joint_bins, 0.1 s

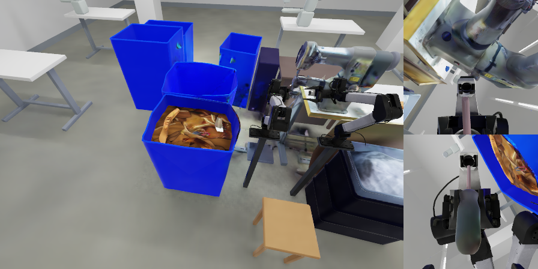R joints 19 62 33 7 -68 98, 199 11 228, 2 99 -14, -50 -11 -86, 61. L joints -2 37 20 -2 52 -103, 227 96 205, 56 -80 -21, 49 12 86, 24. Camera -918 494 951, 65 13 -74, 19 -98 -1

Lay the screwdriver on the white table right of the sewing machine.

128 128 128 128 128 128 167 128 128 128 130 129 128 50
